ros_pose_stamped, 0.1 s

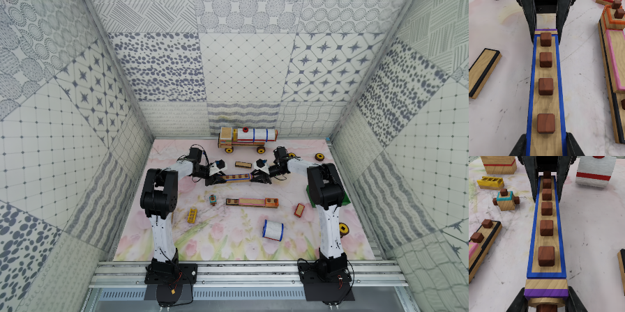R 421 -42 57, -7 91 -40, 100 8 0, 30. L 409 107 68, 7 -83 -55, -100 -8 0, 31. Camera -112 59 894, 63 -1 -78, -1 -100 0
right_pose: {position: {x: 0.4205, y: -0.0421, z: 0.0574}, orientation: {x: -0.567, y: -0.614, z: -0.374, w: 0.402}}
right_gripper: {position: 0.0303}
left_pose: {position: {x: 0.4087, y: 0.1074, z: 0.0683}, orientation: {x: 0.645, y: -0.599, z: 0.349, w: 0.321}}
left_gripper: {position: 0.0313}

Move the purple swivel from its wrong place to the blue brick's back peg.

right_pose: {position: {x: 0.4176, y: -0.0451, z: 0.0563}, orientation: {x: -0.569, y: -0.612, z: -0.370, w: 0.405}}
right_gripper: {position: 0.0000}
left_pose: {position: {x: 0.4058, y: 0.1074, z: 0.0675}, orientation: {x: 0.644, y: -0.600, z: 0.346, w: 0.326}}
left_gripper: {position: 0.0000}
